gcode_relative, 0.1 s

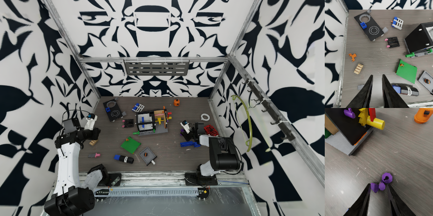R 322 -228 38, 56 46 -69, 63 -78 -1, 35. L 240 353 209, 62 -7 -78, -11 -99 0, 23. Camera -129 -46 891, 63 -2 -77, -1 -100 1

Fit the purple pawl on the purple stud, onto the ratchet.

T1 G91 G1 X-0.3 Y-0.4 Z-0.5 A0.1 B0.2 C0.1 S34.7
